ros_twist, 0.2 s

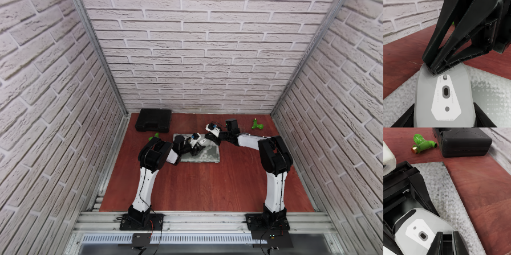R 464 -34 79, 33 81 -47, 94 -32 12, 14. L 435 4 39, 50 -83 -24, -86 -51 -1, 59. Camera -130 81 879, 64 -2 -77, 0 -100 2

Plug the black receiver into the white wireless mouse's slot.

right_twist: {linear: {x: 0.000, y: 0.000, z: -0.009}, angular: {x: 0.00, y: 0.00, z: 0.00}}
right_gripper: {position: 0.000}
left_twist: {linear: {x: 0.000, y: 0.000, z: 0.000}, angular: {x: 0.00, y: 0.00, z: 0.00}}
left_gripper: {position: 0.019}
